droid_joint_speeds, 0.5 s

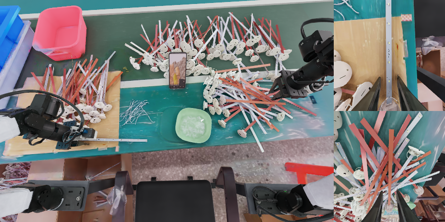R joints -5 114 94 -72 -7 84, 374 -407 97, -2 13 -99, -100 -3 1, 25. L joints -1 87 39 -44 23 89, 207 333 14, -3 -37 -93, -100 0 4, 31. Camera 96 2 610, 37 1 -93, 1 -100 -1

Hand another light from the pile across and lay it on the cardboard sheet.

[0.01, 0.06, -0.32, 0.40, 0.01, 0.04, 0.74, -0.01, -0.18, 0.24, -0.39, 0.00, -0.02, 0.65]
